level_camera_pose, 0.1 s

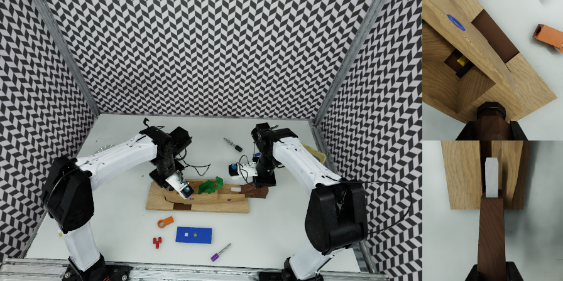R 173 698 396, -7 100 1, 2 0 100, 22. L -140 709 397, -1 100 1, -69 0 -72, 31. Camera 817, 1 76 65, 100 -1 0
R543675349493600501502500600022 L465677349499600501431500428031

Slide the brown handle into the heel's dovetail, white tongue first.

R538674349489599502503499600000 L465677349500600501431500428000
